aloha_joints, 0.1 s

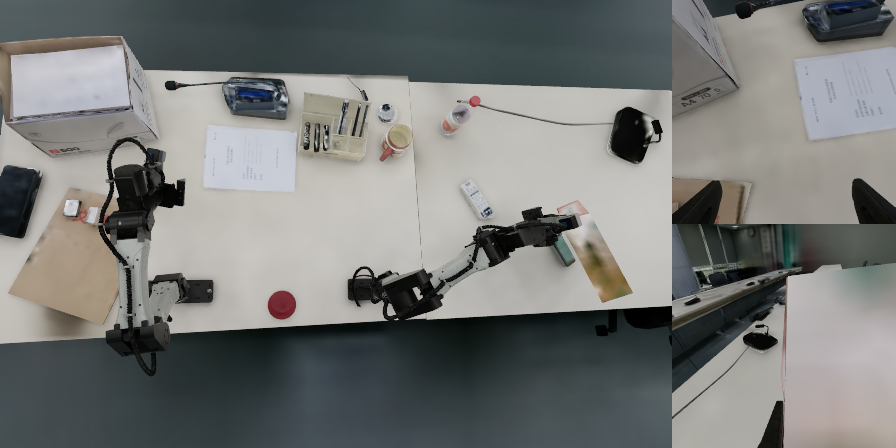R joints -64 78 62 12 7 4, 181 -730 354, 32 -94 -6, -95 -32 -7, 5. L joints 6 63 62 -51 10 12, 296 312 225, 63 -10 -77, -17 -99 0, 94. Camera 9 8 1331, 15 -14 -98, -1 -99 14
[0.099, 1.104, 1.090, -0.891, 0.169, 0.213, 1.00, -1.119, 1.356, 1.084, 0.211, 0.128, 0.077, 0.05]

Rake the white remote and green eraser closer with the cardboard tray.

[0.099, 1.104, 1.090, -0.891, 0.169, 0.213, 1.00, -1.120, 1.514, 1.055, 0.441, 0.135, 0.087, 0.00]
